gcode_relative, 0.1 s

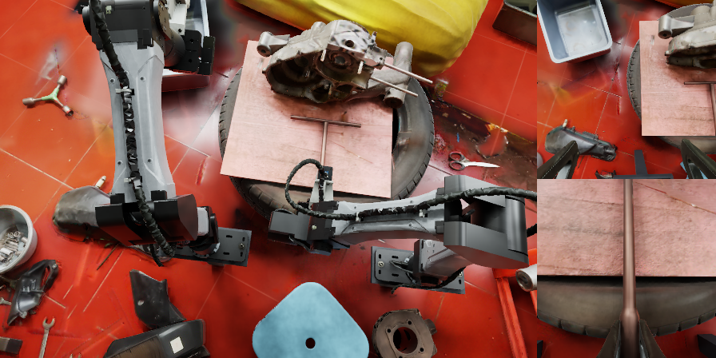R 119 -8 254, 61 -5 -79, -1 -100 5, 18. L 279 290 534, 50 -1 -87, -1 -100 0, 93. Camera -142 80 1066, 36 4 -93, 12 -99 0

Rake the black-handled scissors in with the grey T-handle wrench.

T1 G91 G1 X0.2 Y0.4 Z-1.7 A-0.1 B0.2 C-0.1 S12.5
